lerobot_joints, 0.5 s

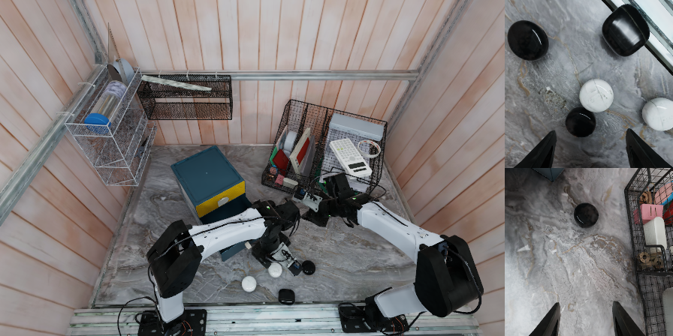R joints 20 84 54 -27 -17 -40, 324 -135 102, 37 46 -81, 88 -46 15, 50. L joints -57 105 80 -61 10 80, 167 -6 82, -12 -16 -98, -67 74 -5, 67. Camera -111 66 888, 63 -1 -78, -2 -100 0
{"right_j1.pos": 19.9, "right_j2.pos": 84.5, "right_j3.pos": 54.4, "right_j4.pos": -27.4, "right_j5.pos": -17.0, "right_j6.pos": -40.1, "right_grip.pos": 51, "left_j1.pos": -57.3, "left_j2.pos": 104.6, "left_j3.pos": 80.4, "left_j4.pos": -61.1, "left_j5.pos": 10.4, "left_j6.pos": 80.4, "left_grip.pos": 69}

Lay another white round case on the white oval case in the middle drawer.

{"right_j1.pos": 19.9, "right_j2.pos": 84.5, "right_j3.pos": 54.3, "right_j4.pos": -27.3, "right_j5.pos": -17.3, "right_j6.pos": -40.1, "right_grip.pos": 50, "left_j1.pos": -57.6, "left_j2.pos": 107.0, "left_j3.pos": 81.0, "left_j4.pos": -62.6, "left_j5.pos": 11.7, "left_j6.pos": 81.8, "left_grip.pos": 69}
